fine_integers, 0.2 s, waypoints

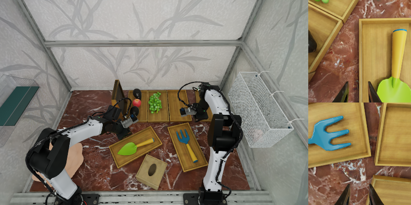R 407 -309 100, 2 11 -99, 100 6 3, 29. L 343 79 69, 28 -48 -83, -87 -50 0, 29. Camera -122 -61 886, 64 0 -77, -1 -100 0
40686,-30899,10007,-21036,-22465,-1460,2882,34341,7915,6900,23860,-13835,7267,2885

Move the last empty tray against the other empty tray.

43028,-38846,8988,-22936,-22071,1123,2792,34333,7917,6852,23881,-13835,7274,2790
